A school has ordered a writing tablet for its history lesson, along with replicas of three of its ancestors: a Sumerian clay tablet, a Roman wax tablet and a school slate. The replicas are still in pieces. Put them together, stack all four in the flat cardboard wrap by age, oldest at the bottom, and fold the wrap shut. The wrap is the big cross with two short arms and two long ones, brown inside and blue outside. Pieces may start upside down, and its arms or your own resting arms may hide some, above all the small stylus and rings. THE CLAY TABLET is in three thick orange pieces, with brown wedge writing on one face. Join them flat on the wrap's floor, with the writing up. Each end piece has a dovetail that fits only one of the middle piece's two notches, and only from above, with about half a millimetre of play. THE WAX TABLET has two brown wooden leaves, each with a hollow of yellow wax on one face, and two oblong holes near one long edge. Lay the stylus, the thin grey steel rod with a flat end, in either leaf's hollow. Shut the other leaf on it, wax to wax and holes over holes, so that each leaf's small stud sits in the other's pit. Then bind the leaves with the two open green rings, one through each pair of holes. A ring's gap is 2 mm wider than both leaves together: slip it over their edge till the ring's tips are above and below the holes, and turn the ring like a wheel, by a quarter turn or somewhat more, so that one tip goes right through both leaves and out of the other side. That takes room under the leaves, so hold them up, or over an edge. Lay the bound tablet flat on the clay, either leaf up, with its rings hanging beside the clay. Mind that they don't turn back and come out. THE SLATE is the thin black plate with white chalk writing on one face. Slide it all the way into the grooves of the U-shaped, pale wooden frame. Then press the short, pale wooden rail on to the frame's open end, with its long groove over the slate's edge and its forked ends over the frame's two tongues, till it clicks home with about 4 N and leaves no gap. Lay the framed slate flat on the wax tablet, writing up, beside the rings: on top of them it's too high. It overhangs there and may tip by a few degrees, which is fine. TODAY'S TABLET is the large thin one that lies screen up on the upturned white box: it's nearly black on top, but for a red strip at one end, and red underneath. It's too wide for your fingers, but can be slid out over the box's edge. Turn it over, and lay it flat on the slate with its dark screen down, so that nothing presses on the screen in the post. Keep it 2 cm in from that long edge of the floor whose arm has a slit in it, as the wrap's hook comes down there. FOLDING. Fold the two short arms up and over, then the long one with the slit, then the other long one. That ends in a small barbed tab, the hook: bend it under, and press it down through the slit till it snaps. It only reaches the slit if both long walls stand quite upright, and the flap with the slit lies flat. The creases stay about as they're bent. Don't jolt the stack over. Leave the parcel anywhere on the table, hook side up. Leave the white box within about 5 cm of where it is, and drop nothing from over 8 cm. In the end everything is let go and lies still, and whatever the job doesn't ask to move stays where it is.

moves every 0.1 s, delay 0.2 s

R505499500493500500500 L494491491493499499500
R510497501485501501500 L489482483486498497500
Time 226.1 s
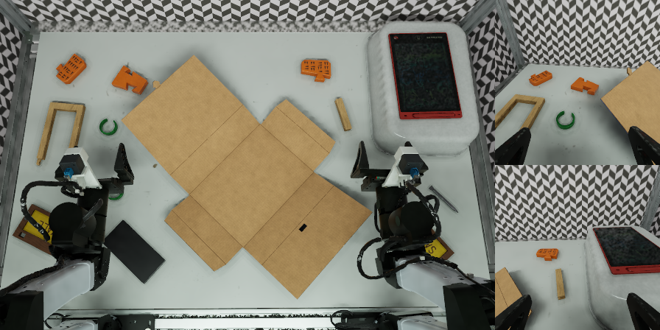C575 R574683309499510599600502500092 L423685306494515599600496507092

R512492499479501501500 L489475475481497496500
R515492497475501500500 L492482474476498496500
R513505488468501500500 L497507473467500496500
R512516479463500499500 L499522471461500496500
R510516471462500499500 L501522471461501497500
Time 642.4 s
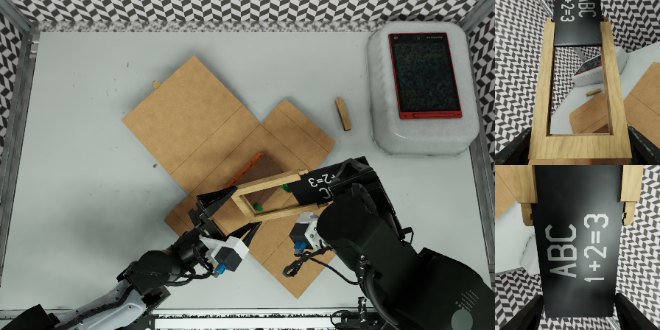C575 R545639280509566574448440560069 L503669273578495562552560439084

R500503501 L499497498
R501503501 L499498498
R501503501 L499498498
R500503501 L499498498
R500503501 L499497498
R500503501 L499498498
R500503501 L499498498
R500503501 L499498498
R501502501 L499498498
R503502502500501499500 L499498498
R504501502 L499498498
R504501502 L499498498
R503501502 L499498498
R503501501 L499498498
R503501501 L499498498
R503501502 L499498498
R503501502 L499498498
R503501502 L499498498
R503501502 L499498498
R504501502 L499498498
R503501501 L499498498
R502501501 L499498499
R503501501 L500498499
R503501501 L500498499
R503501501 L500498499
R503501501 L500498499
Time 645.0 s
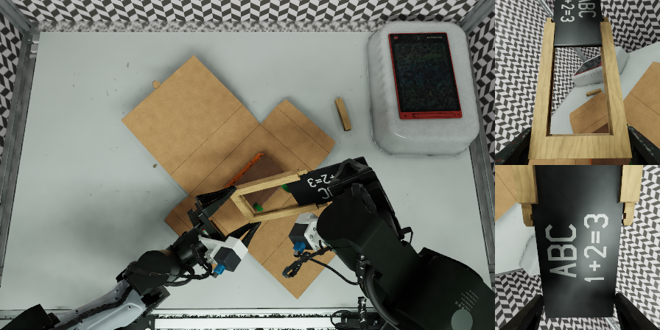C575 R544639280508567574448440560069 L502669273578495562552560439084

R503501501 L501498499
R503501501 L501498499
R504501501 L501498499
R503501501 L501498499
R503501501 L501497499
R494505498498499501500 L501497499
R486510496496496504500 L501497499
R487509496496496503500 L501497499
R482512496494495505500 L501497499
R477514494493493507500 L501496499
R473516493492492508500 L501497499
R473515493492492508500 L501496499
R471516492492491509500 L502495499
R469516491491490509500 L502495499
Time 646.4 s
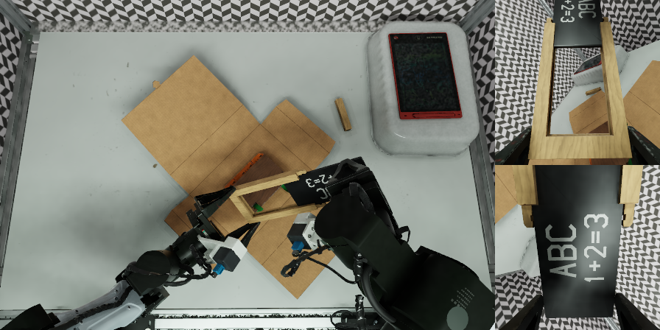C575 R544640280508567574447440560069 L502670273578496563552560439084

R467517490491490510500 L503494499
R465517489490489511500 L503493499
R463517488490488511500 L503493499
R461518488489488512500 L503493499
R464516488490488511500 L503493499
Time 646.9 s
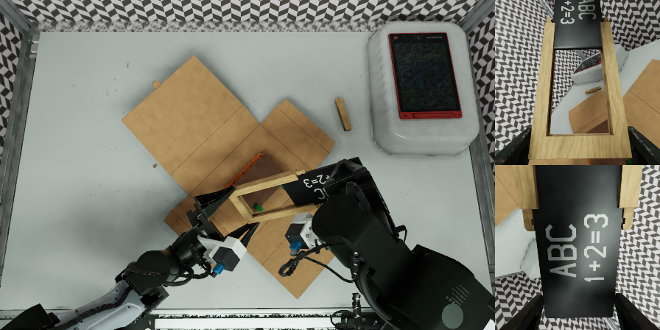C575 R542641280506568573448440561069 L501671273578496563552560439084

R474511491493492509500 L502495501
R483507493495495506500 L502497502
R486505494496496505500 L501497502
R488504495497496504500 L501498502
R489503496497497504500 L501498503
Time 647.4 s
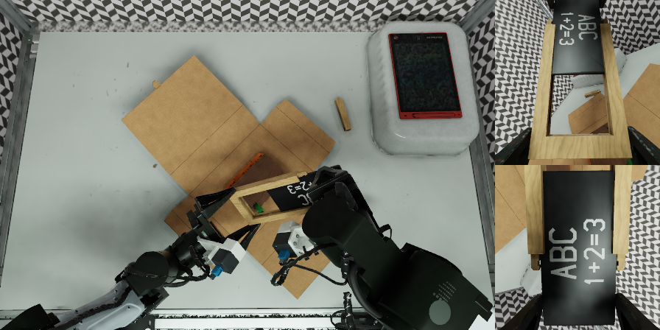C575 R536645278496573568447441561069 L502669272579494561552559438084

R490503496498497503500 L501499503
R491503496498498503500 L501499503
R491502497498498503500 L501499503
R492502497498498502500 L501499503
R492502497499498502500 L501499503
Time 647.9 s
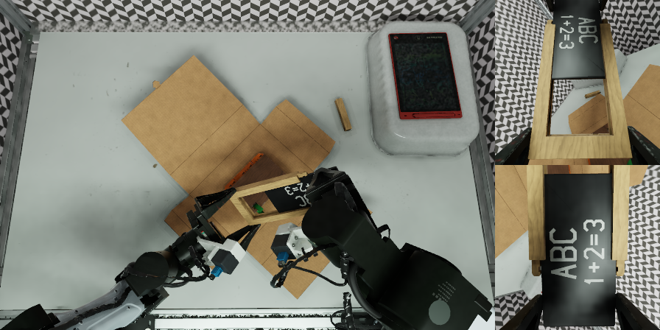C575 R535645278494574567447441561069 L502669272579494561552559438084

R493502497499498502500 L501499503
R493502497499498502500 L501499503
R493502497499498502500 L501499503
R493502497499498502500 L501499503
R493502497499498502500 L500500503
R496502498 L499502503
R498501499 L498504503
L498504503
L498504503
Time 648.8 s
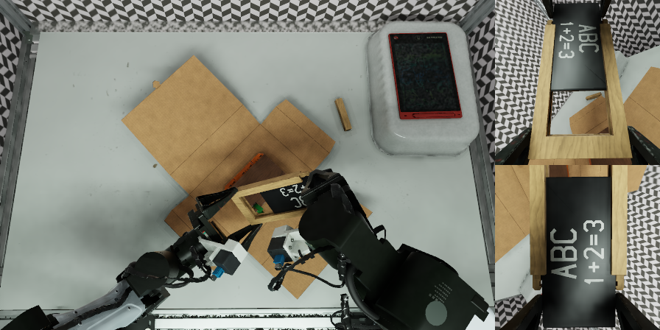C575 R533646277491574566447440560069 L503668272579493561552560439084

L498505503
L498505503
L498504503
L498504503
L498505503
L498505503
L498504503
L498505503
L498505503
L498505503
L498504503
L498505503
L498505503
L498504503
L498504503
L498504503
L498505503
L498504503
L498504503
L498504503
L498504503
L498505503
L498504503
L498504502
L498504503
L498504503
R501500499500500500524 L498504502
R501500499500500500524 L498505502
R500499500500500500514 L499505502
R498498502 L500507501
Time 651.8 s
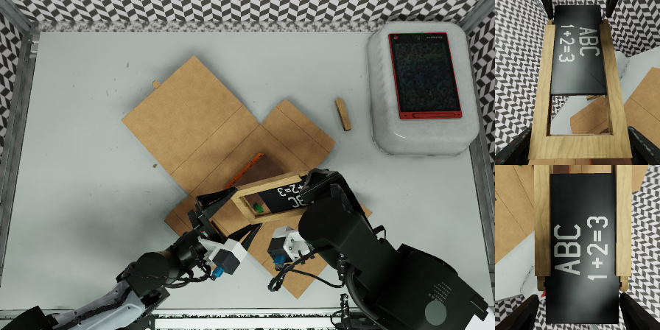C575 R533646276492575565446442561091 L502667273578492562553559440084

R498498502 L500507501
R498498502 L500507501
R498498502 L500506501
R498498502 L500506501
R498498501 L500507501
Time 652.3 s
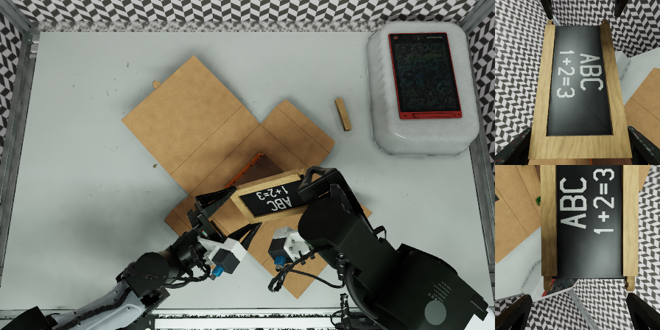C575 R533646276492575565446442561091 L502667273578492562553559440084

R498498501 L500507501
R498498501 L500506501
R498498501 L500506501
R498498501 L500507500
R499498501 L500506501
R499498501 L500507501
R499498501 L500506501
R499498501 L500507500
R499498501 L500507501
R499498501 L500506501
R502490496 L495510515496496505490
R506482491 L490514529493492507490
R507483490 L489516529492492508490
R516481484499505502500 L482530535486488512490
R524479479498509503500 L478544538480486516490
R523482481498509503500 L480546533481488515490
R524491487499514506500 L475547534479487515490
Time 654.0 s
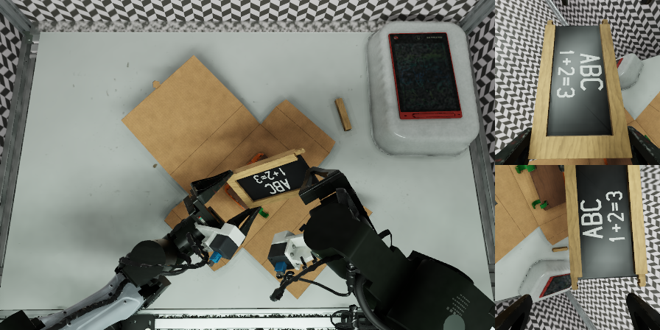C575 R532639274488575565449439561091 L500661281574491566557559443084

R525503492498520509500 L471550534477485515490
R522506495498517507500 L474546528479487513490
R521510498499519508500 L470543528478486513490
R520512500499522509500 L464545529476484513490
R520514503500525512500 L467542524479486512490
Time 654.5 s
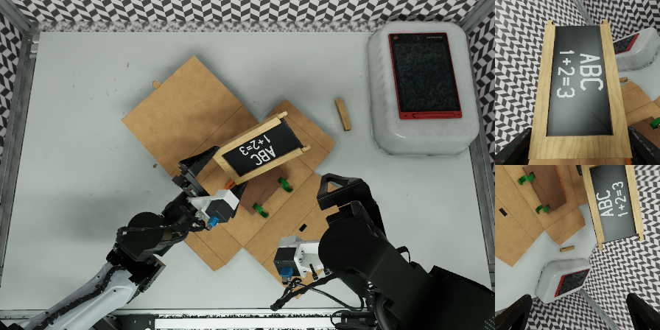C575 R535638270488575565465436568091 L494664292567505574559557443084

R520513506501527514500 L476541514482489510490
R521512508502529515500 L484542504485493509490
R521511509503530515500 L487539502486493508490
R521511511503530515500 L487535502488493507490
R522512512504531514500 L487533503489493506490
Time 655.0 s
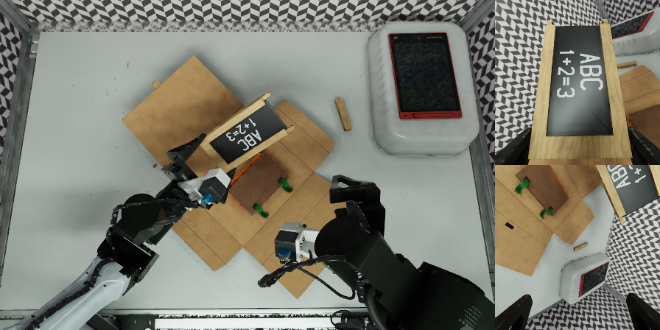C575 R538645271493577564494436576091 L488667297561515578560555442084

R523512514504531513500 L487531503490494506490
R523512515505531512500 L487531503490494506490
R524512517505532511500 L487531503490494506490
R524514519505532509500 L488531502490494506490
R524515522505532508500 L488531502490494506490
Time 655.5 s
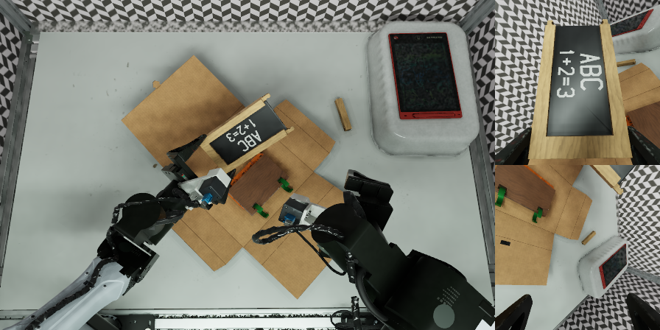C575 R542651275502576565529438573091 L488667297561515578560554442084

R525516523505533506500 L489529502490494506490
R526514525505533505500 L489528502491495506490
R527513526506533504500 L490527501492495505490
R528512528506533503500 L490525501492495505490
R527508529506532503500 L490525501492495505490
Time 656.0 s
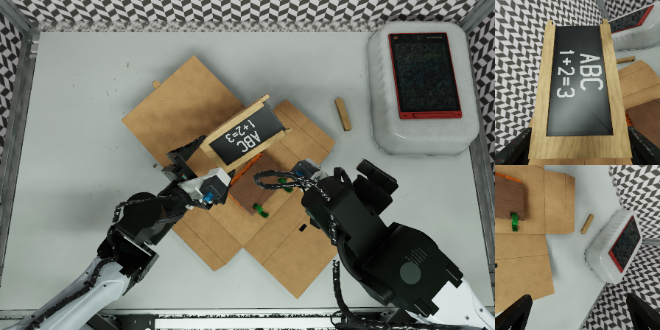C575 R547659284518577561557441557091 L488669297560518578560554441084

R525505531507532504500 L490525502492495505490
R524503532508532504500 L490525502492495505490
R524503531507532505500 L490524502492495505490
R524505530507532505500 L490524501492495505490
R524506527506531505500 L490524501493495505490
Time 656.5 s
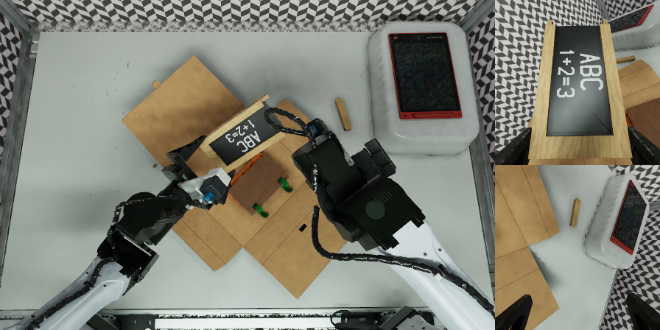C575 R551666297533578553577445532091 L488669297560518578560554441084

R524507524505531504500 L490523502493495505490
R524508521505530505500 L490523502493495504490
R523508520505530505500 L490523502493495504490
R523509517505530506500 L491523501493495504490
R520510516504530507500 L491523501493495505490
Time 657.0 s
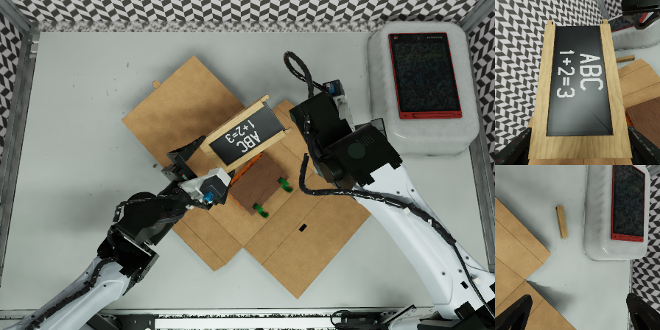C575 R554671309541579545589454500091 L488669297560518578560553441084

R519512513504529507500 L490523502493495505490
R519513511503529507500 L490523502493495505490
R519513508503529507500 L490523502493495505490
R518513507503529508500 L490523501493495505490
R518513506503529508500 L490523502493495505490
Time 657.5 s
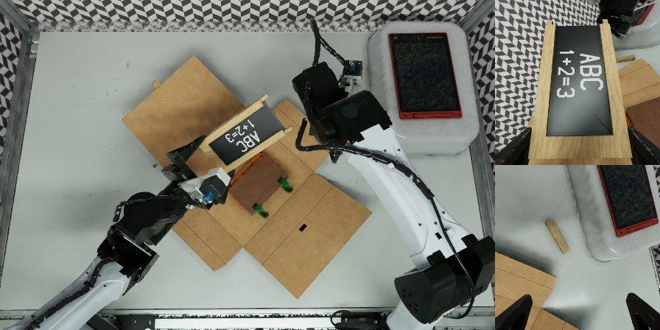C575 R556677319543583536589467469091 L488669298560518578560553441084

R517513505503529507500 L490523502493495505490
R517514504503529507500 L490523502493495505490
R517514502502529507500 L490523502493495505490
R517514500502529507500 L490523502493496505490
R517513500502530506500 L492522501494496504490
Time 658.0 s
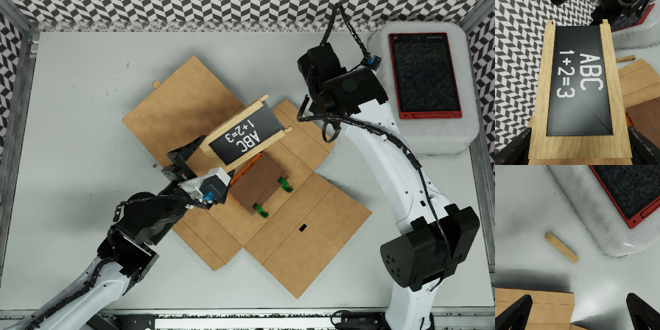C575 R557684325540587528578483440091 L488669298560519578560553441084

R516513499501530506500 L494519500495497503490
R515514498501530506500 L494516500495498503490
R516515496500530506500 L495516499495498503490
R516515495500530505500 L496516499495499503490
R515519498500530505500 L496515499496499502490
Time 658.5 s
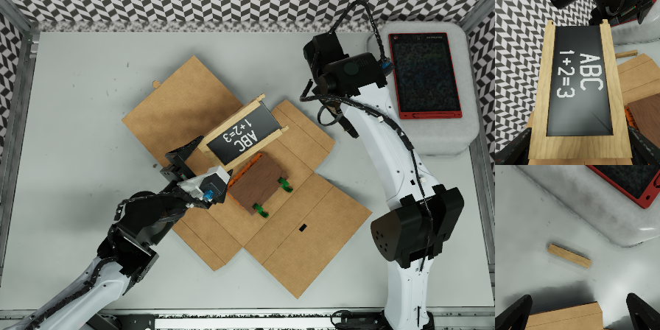C575 R558690330535591521556497417091 L487671298558522579561553441084

R513524501499529505500 L496514499496499502490
R514519497498522502500 L496513499497499502490
R513519496496515499500 L496513499497499502490
R513516495495509497500 L496513499497499502490
R512515498496506496500 L496513499497499502490
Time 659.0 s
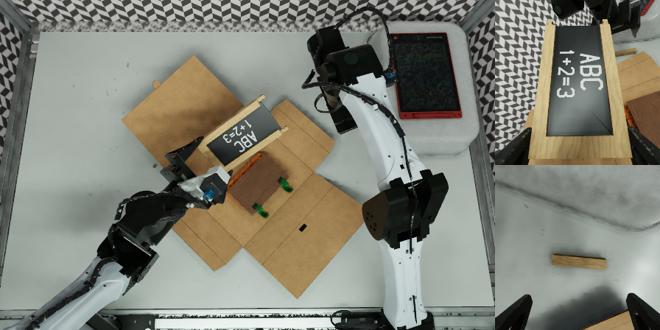C575 R557698334530594515531505405091 L487671298558522579561553441084

R513512495495505496500 L496513499497499502490
R514510495495504496500 L496513499497499502490
R514507497496503496500 L497511500497499501490
R514507496496503495500 L498507500
R515509494495503495500 L499505500
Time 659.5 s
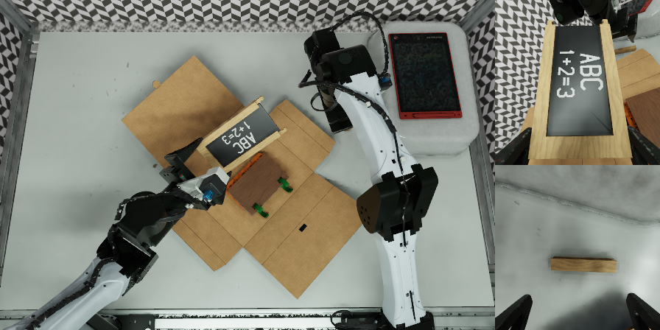C575 R556703336529595514528506404091 L486674298557524579560553440084

R515509495495503495500 L500503500
R515509496495503495500 L499503500
R515507495496503495500 L499502500
R516505491495503495500 L500502500
R517502489494502495500 L500502500
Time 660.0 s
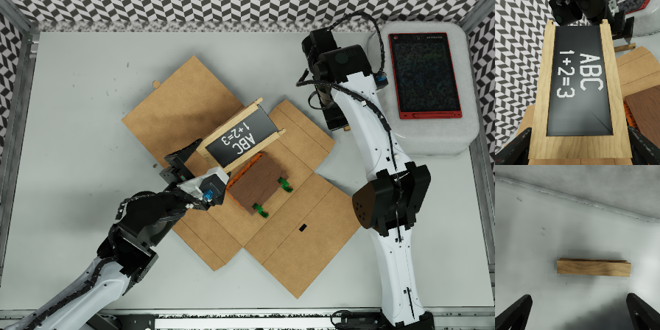C575 R555706339529595515528506404091 L486674298557524579560552440084

R517501490495502495500 L500502500
R517501490495502495500 L500502500
R517501490495502495500 L500502500
R517501490495502495500 L500502500
R517501490495502494500 L500502500
R515500491495502495500 L500502500
R512498492497502495500
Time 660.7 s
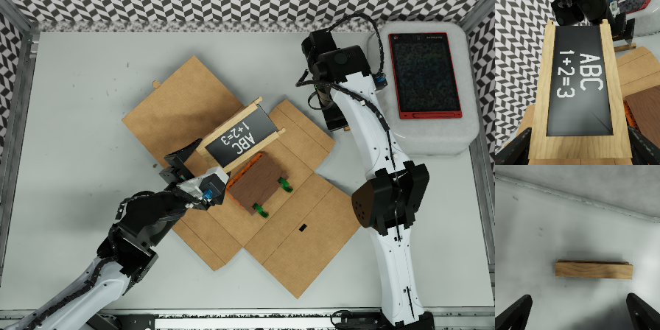C575 R556707338530595513527504404091 L486674298557525579561552440084

R509498494497501496500
R508499495498501496500
R508498495498501496500
R507498496498501496500
R508498496498501496500
